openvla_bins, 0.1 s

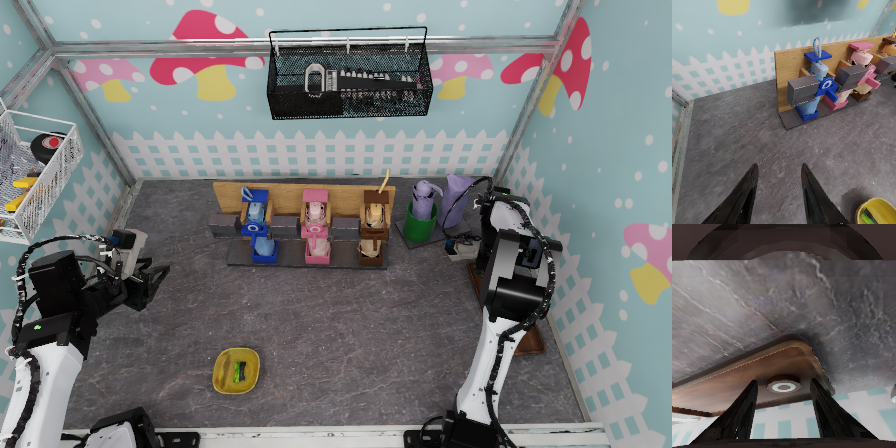R 397 124 992, 25 66 71, 40 -73 55, 57. L -362 86 782, 37 -34 86, 91 32 -26, 43. Camera 882, 0 -61 -79

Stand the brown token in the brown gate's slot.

128 129 128 126 128 127 45 128 128 128 128 128 128 113
